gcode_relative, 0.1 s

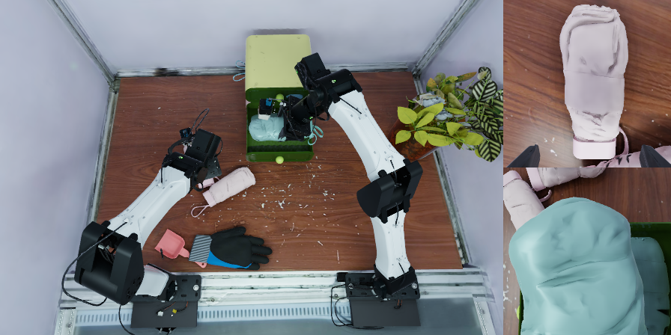R 412 -27 180, -1 53 -85, 100 -2 -2, 52. L 330 216 97, 38 16 -91, 30 -95 -4, 71. Camera 15 45 927, 35 1 -93, -1 -100 -2

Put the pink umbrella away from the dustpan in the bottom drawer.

T1 G91 G1 X-0.9 Y0.0 Z-11.5 A-0.4 B0.5 C0.0 S17.3
T2 G91 G1 X3.4 Y2.0 Z-14.3 A0.0 B0.1 C-0.4 S72.2
